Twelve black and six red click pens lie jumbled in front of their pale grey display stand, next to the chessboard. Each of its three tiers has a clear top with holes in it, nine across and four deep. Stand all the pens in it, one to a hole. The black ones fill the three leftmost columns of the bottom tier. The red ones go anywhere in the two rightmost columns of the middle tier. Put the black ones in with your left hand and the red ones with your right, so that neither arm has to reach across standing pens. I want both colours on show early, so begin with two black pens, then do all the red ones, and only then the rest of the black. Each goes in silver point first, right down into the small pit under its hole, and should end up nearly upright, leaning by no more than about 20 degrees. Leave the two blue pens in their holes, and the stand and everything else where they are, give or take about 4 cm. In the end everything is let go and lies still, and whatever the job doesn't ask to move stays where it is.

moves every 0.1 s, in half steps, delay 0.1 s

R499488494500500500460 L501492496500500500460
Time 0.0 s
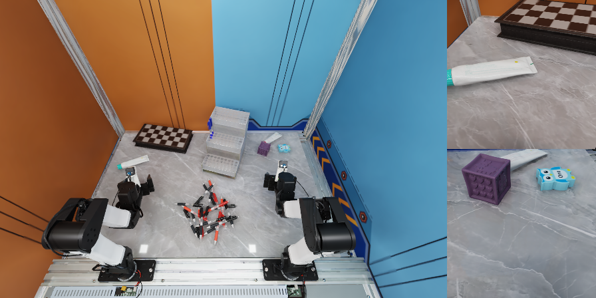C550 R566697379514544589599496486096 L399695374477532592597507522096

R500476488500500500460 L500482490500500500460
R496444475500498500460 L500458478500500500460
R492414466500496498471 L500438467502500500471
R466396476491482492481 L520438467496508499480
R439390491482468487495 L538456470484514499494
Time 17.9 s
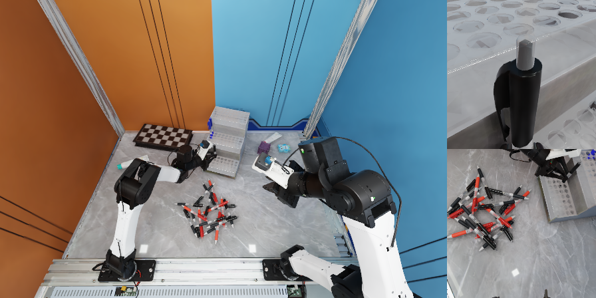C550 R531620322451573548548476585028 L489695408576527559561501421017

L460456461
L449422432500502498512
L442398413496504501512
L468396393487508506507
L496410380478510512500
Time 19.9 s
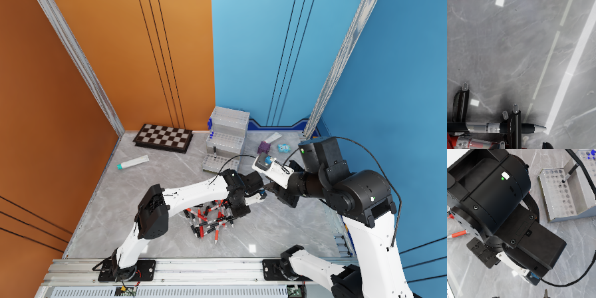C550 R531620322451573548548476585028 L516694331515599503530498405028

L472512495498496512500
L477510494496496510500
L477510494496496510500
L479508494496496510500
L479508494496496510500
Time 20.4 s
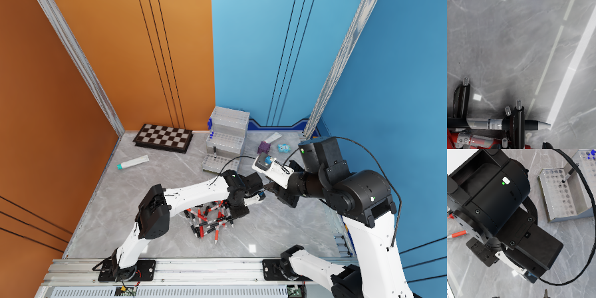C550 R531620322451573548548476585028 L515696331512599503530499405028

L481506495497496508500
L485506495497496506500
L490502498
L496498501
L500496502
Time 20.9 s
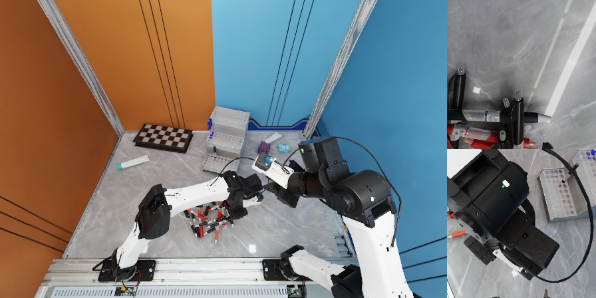C550 R531620322451573548548476585028 L513697330508600502532499405028

L502496502
L501494504
L501496504
L502496502
L502496502
L502496500
L502496500
L502496500
L502502502
L501510504
L501528506
L501546508
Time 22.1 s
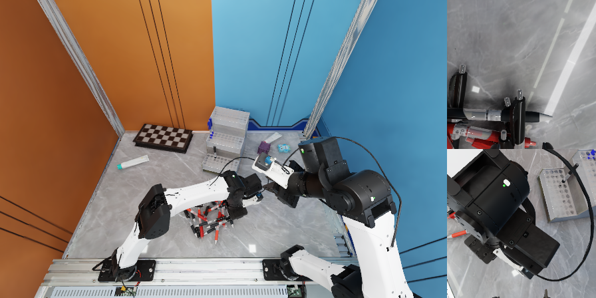C550 R531620322451573548548476585028 L512697330508600502532499405028

L503556507
L509558508
L513554506
L513550506
L511544506
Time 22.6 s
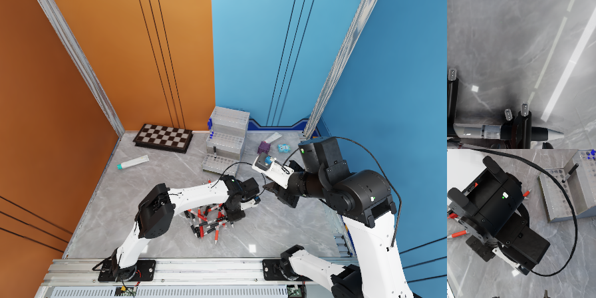C550 R531620322451573548548476585028 L511705330508600502533499406028

L510538504
L508532503
L506526503
L504524501
L502524500
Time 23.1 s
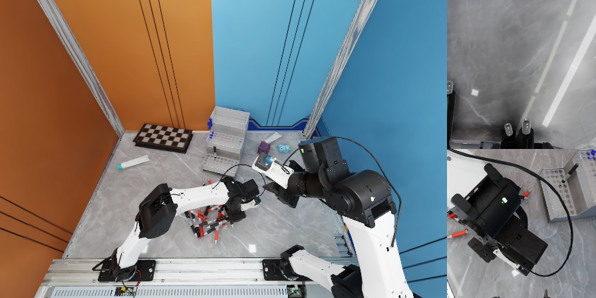C550 R531620322451573548548476585028 L512708331509600502533499406028

L500524500
L500524500
L500520500
L500512500
hold
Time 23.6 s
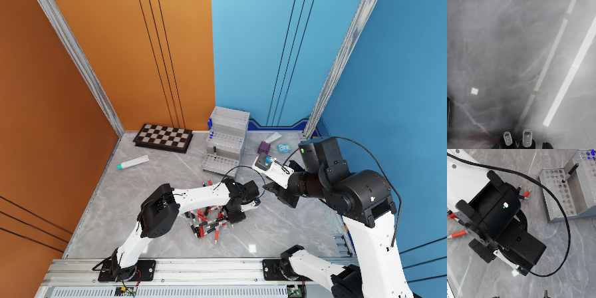C550 R531620322451573548548476585028 L512711331508600502533499406028

hold
hold
L500498498500500500479
L500498498500500500478
L500498498500498500489
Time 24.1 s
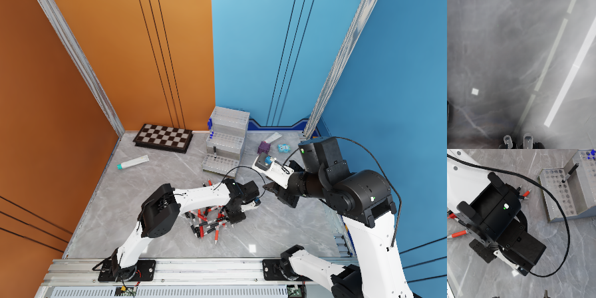C550 R531620322451573548548476585028 L512711331508600502532499405016

L500498498500498500494
L500498498500500500494
L500498498500500500494
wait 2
L498490498
L498482498
L505450505507500497490
L514418513512498490490
L536366528529496473490
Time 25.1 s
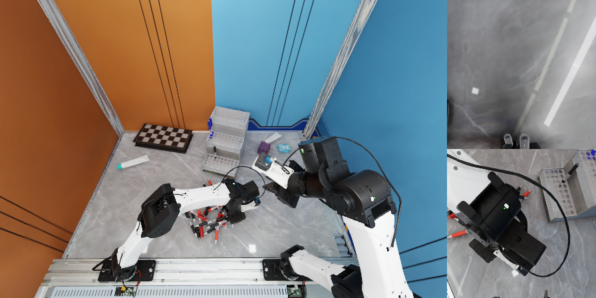C550 R531620322451573548548476585028 L512710331508600502532500405013

L554324542544494457490
L565284546555492440490
L575266549561490429490
L589270550550488409490
L597284551534486394490
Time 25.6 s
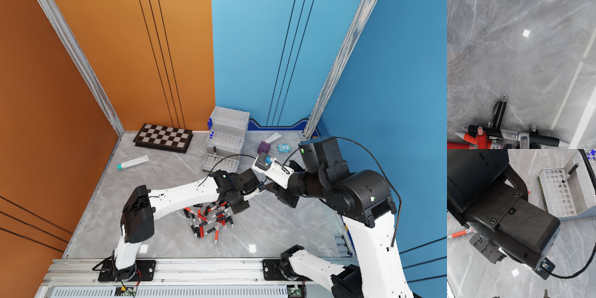C550 R531620322451573548548476585028 L519682338531591526537513408013

L587320582513490380490
L580342615498496370490
L534352642498506368490
L502342640505516365490
L456326602522532372490
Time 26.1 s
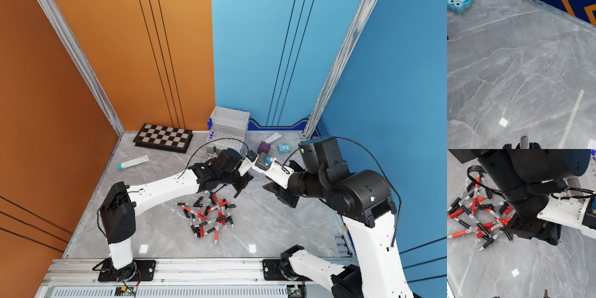C550 R531620322451573548548476585028 L527665359574558535549489414013

L423302568539544379490
L383310531558546398490
L355326505572542415490
L340362507581520441490
L338394523588496460490
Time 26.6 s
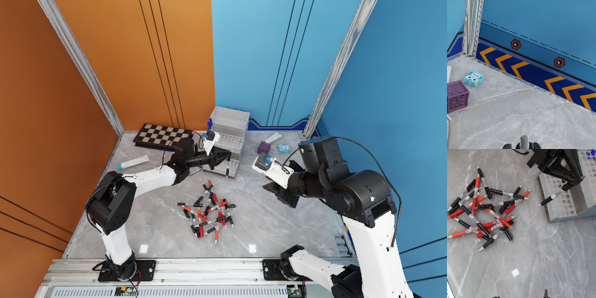C550 R531620322451573548548476585028 L503654380595506531531475408013

L359428551579478475490
L379456577569466486490
L424494586550470494490
L458528590529476499490
L499520575523486498490
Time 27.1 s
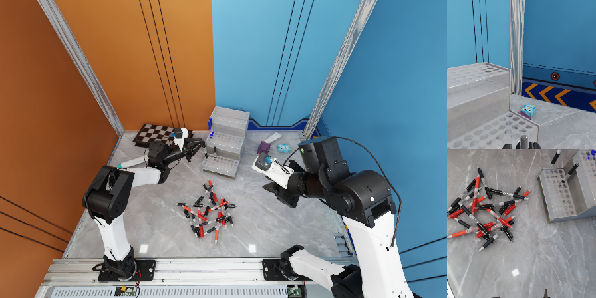C550 R531620322451573548548476585028 L478654395589487544544498410013

L524502559521494497490
L530484540521498496490
L528478525521500496490
L521474510519500497490
L514472502517500497490
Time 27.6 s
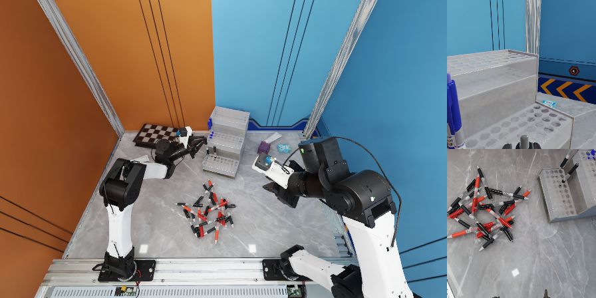C550 R531620322451573548548476585028 L480661405587486547547501412013

L508470499515500496490
L508470501515500496490
L508470501515500496490
L508470501515500496490
L506474499513500496490
L504486499509500497490
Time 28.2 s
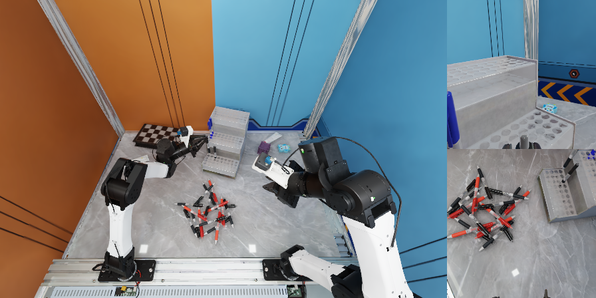C550 R531620322451573548548476585028 L481659406587483546547504412013

L502494500
hold
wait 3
L500506500
L502512502
L505524505500498502490
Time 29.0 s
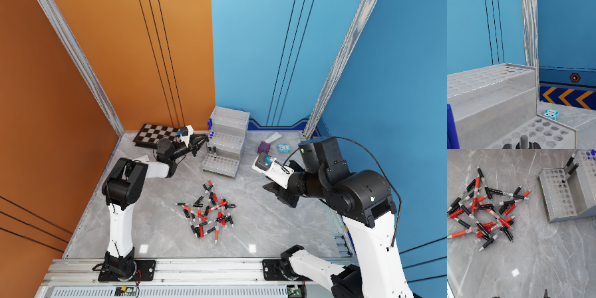C550 R531620322451573548548476585028 L481657406587481545547507412013

L507536507
L509538508
L507538505500500502490
L506530503
L502520500
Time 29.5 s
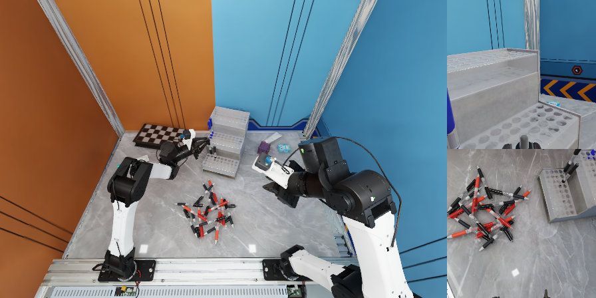C550 R531620322451573548548476585028 L483665407587483546548506412013

L502512500
L502508500
hold
hold
hold
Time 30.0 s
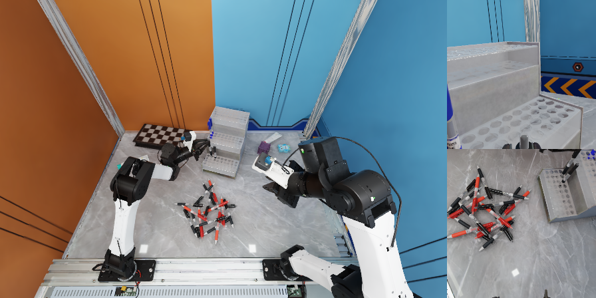C550 R531620322451573548548476585028 L483668407587483546548506412013

hold
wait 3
L500504498
L500508498
L502518498502498500490
L502530498
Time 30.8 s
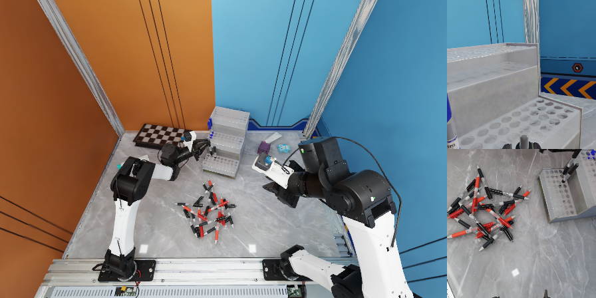C550 R531620322451573548548476585028 L483668407587482546548507412013

L504538501
L503540505497500504490
L505532507493500507490
L510524510488500508490
L510522510488500510490
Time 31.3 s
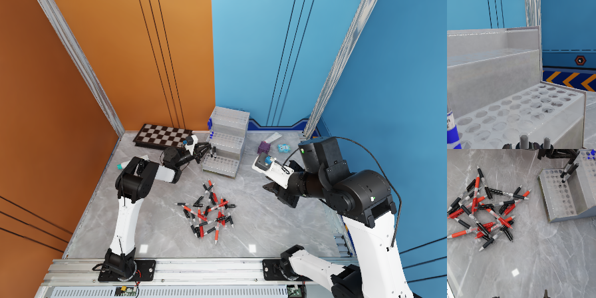C550 R531620322451573548548476585028 L484674408587484547549508413013

L510526510486500510490
L507526507488500508490
L503522505491500505490
L502518502493500503490
L502514502493500503490
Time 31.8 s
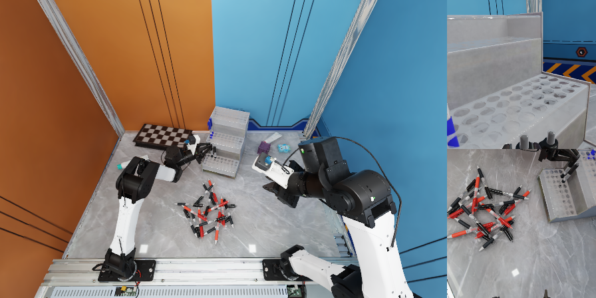C550 R531620322451573548548476585028 L485677409587489548548506413013

L502512502
L502510502
L500508500
L500508500
L500506500
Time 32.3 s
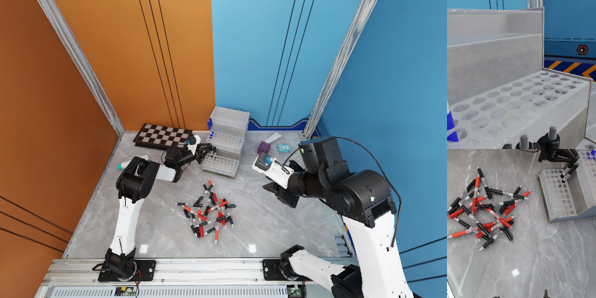C550 R531620322451573548548476585028 L485678409587490548549506413013

hold
hold
hold
hold
hold
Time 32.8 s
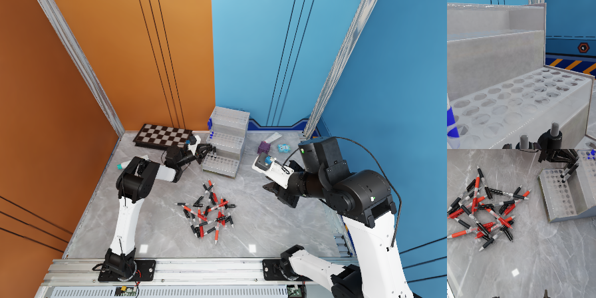C550 R531620322451573548548476585028 L485679410587491549549505413013

R494508511491508505500 L500498498500502500514
R488516520482516509500 L500498498500502500505
R474536542459540515500 L494498497
R461556562439560522500 L489494494
R446576576427582524500 L469488482
R443588582421596523500 L452482471
